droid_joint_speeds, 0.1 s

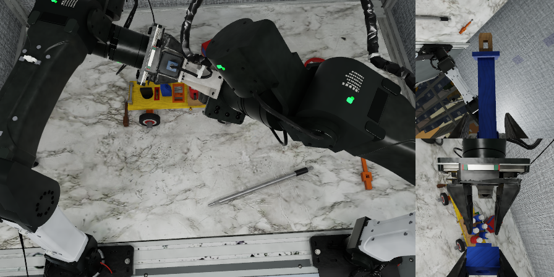R joints 59 88 104 -56 20 -29, 263 19 359, 65 44 -61, 76 -36 55, 28. L joints -18 103 105 -72 66 -74, 305 43 316, -16 -91 -38, 74 -36 56, 37. Camera -24 27 790, 38 -1 -93, -5 -100 -1

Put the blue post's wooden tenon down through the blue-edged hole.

[-0.33, 0.14, 0.59, -0.38, -0.36, -0.19, 1.00, 0.11, -0.06, -0.07, -0.02, -0.07, 0.26, 0.58]
